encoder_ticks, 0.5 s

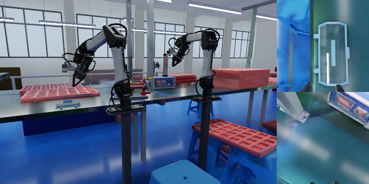R joints -2 89 89 -62 -14 -30, 369 -285 241, 46 23 -86, 51 -86 5, 19. L joints 30 97 75 -60 -31 -56, 244 552 137, -16 51 -85, 98 1 -18, 25. Camera -882 649 288, 89 -42 -18, -43 -90 0
2023,3056,3055,1337,1888,1703,19,2387,3153,2904,1362,1692,1415,25

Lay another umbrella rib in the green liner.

1868,3111,3111,1299,1862,1655,21,2387,3153,2904,1362,1692,1415,24
